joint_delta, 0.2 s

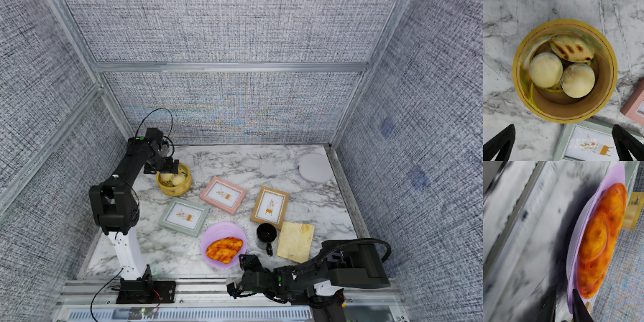R joints 89 80 12 21 38 -56, 107 -43 21, 62 52 -58, 44 38 81, 18. L joints -1 116 108 -67 0 0, 448 299 147, 25 0 -97, -2 -100 0, 95. Camera -129 -41 896, 65 0 -76, -1 -100 0

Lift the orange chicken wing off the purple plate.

R511485501476508511507
